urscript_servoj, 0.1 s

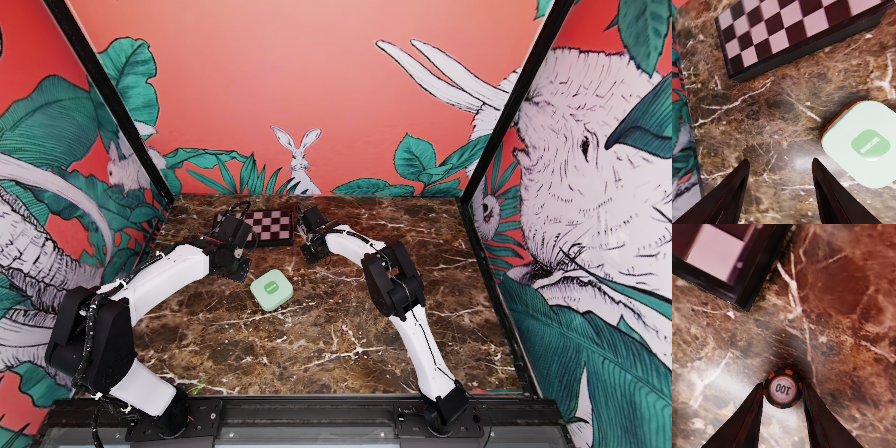R joints 35 138 108 -35 1 0, 465 5 15, 35 22 -91, 54 -84 1, 39. L joints -25 92 65 -42 -21 -4, 352 231 115, 42 20 -89, -17 -94 -29, 61. Camera -105 -49 869, 64 -2 -77, -1 -100 2
servoj([0.6058, 2.4032, 1.8786, -0.6132, 0.0128, -0.0001]) # right
rq_move(147) # right
servoj([-0.4295, 1.6006, 1.1276, -0.7352, -0.3579, -0.0667]) # left
rq_move(84) # left

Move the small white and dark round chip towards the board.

servoj([0.6074, 2.3962, 1.8714, -0.5967, 0.0071, -0.0055]) # right
rq_move(158) # right
servoj([-0.4331, 1.5804, 1.1164, -0.7197, -0.3475, -0.0649]) # left
rq_move(83) # left
